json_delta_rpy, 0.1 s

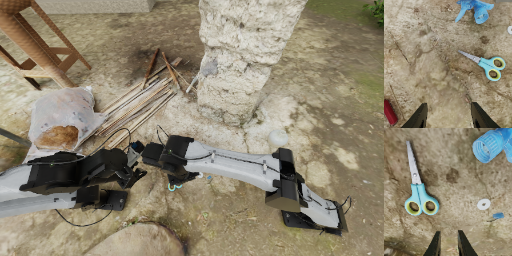R 97 67 72, 0 -2 -100, 42 -91 2, 22. L 109 239 104, 37 -34 -87, -61 -79 5, 55. Camera -24 8 622, 53 7 -84, 8 -100 -4

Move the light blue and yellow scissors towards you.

{"right": {"position": {"x": -0.3, "y": -0.3, "z": -2.9}, "grip": 0.23}, "left": {"grip": 0.61}}
